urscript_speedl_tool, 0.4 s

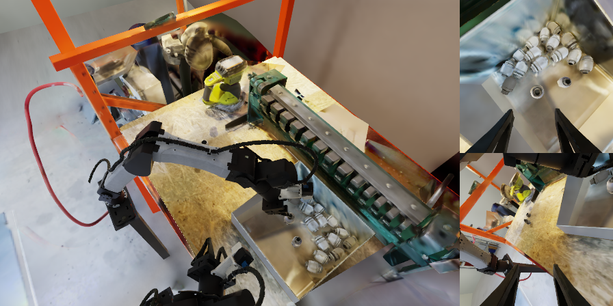R -33 689 172, 3 38 92, 68 67 -30, 46. L 178 747 313, 58 81 -7, -12 0 -99, 57. Camera 875, 1 83 56, 100 -1 0

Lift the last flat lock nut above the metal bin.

speedl(in_tool([0.000, 0.000, 0.000, 0.00, 0.00, 0.00]), a=5) # right
rq_move(128) # right
speedl(in_tool([-0.014, -0.144, -0.021, 0.16, 0.02, -0.18]), a=5) # left
rq_move(98) # left
